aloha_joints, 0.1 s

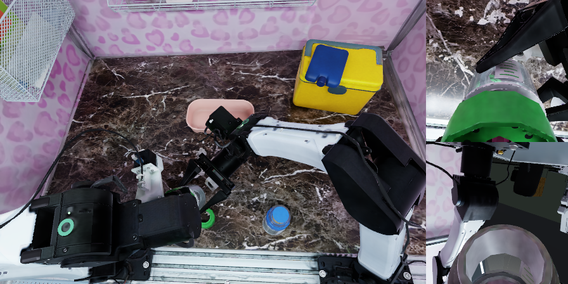R joints 47 116 75 -35 -80 94, 139 90 150, -69 70 -18, -68 -72 -15, 66. L joints -79 64 64 -74 -22 -90, 106 109 207, 42 -18 -89, 20 -94 28, 68. Camera -4 -8 699, 46 9 -88, 4 -100 -8
[-1.370, 1.112, 1.116, -1.286, -0.390, -1.572, 0.73, 0.826, 2.023, 1.306, -0.612, -1.389, 1.645, 0.71]

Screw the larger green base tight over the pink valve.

[-1.358, 1.113, 1.095, -1.254, -0.381, -1.551, 0.29, 0.826, 2.016, 1.296, -0.588, -1.389, 1.668, 0.26]
